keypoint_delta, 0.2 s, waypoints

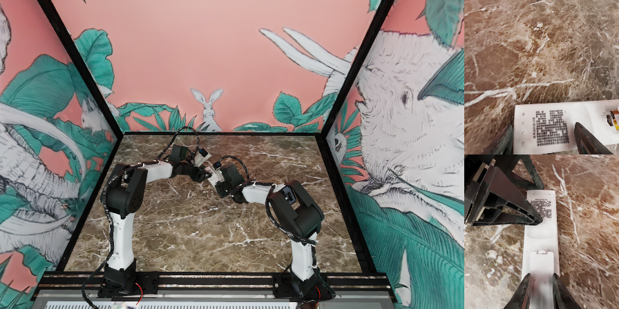R -48 836 512, -41 72 55, 80 -1 60, 24. L -122 853 592, 68 65 34, 56 -17 -81, 64. Camera 880, 0 77 63, 100 0 0

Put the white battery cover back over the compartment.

R497500501512503505495504492 L501500498496502508500498500
